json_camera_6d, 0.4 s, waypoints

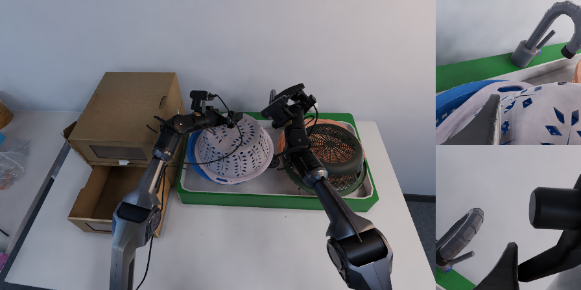R 225 -145 808, 12 -71 69, 64 -48 -60, 67. L 32 -104 876, 70 -25 67, 72 20 -67, 99. Camera 889, -6 -61 -79
{"right": {"position": [0.225, -0.145, 0.808], "rotation": [-0.760, -0.512, -0.399, 0.638, -0.477, -0.605], "gripper": 0.067}, "left": {"position": [0.032, -0.104, 0.876], "rotation": [-0.033, -0.949, -0.313, 0.715, 0.196, -0.671], "gripper": 0.099}}

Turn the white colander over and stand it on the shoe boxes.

{"right": {"position": [0.225, -0.145, 0.808], "rotation": [-0.761, -0.512, -0.398, 0.638, -0.476, -0.606], "gripper": 0.067}, "left": {"position": [0.043, -0.091, 0.874], "rotation": [-0.002, -0.955, -0.297, 0.689, 0.214, -0.692], "gripper": 0.099}}
